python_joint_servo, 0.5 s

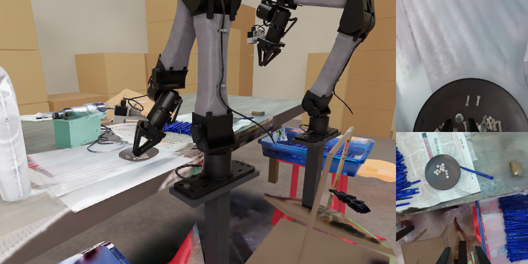R joints -3 67 81 -79 0 -1, 244 -257 261, 41 -1 -91, -2 -100 0, 24. L joints -10 88 38 -31 -35 -76, 260 311 28, 21 55 -81, 93 -36 0, 16. Camera -369 628 267, 73 -63 -27, -66 -75 -2
right.servo_j([-0.044, 1.175, 1.417, -1.383, 0.005, -0.023])
right.gripper.move(0.024)
left.servo_j([-0.167, 1.540, 0.671, -0.547, -0.606, -1.324])
left.gripper.move(0.016)

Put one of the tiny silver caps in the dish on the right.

right.servo_j([-0.044, 1.176, 1.414, -1.377, 0.007, -0.021])
right.gripper.move(0.025)
left.servo_j([-0.163, 1.573, 0.692, -0.543, -0.636, -1.331])
left.gripper.move(0.015)
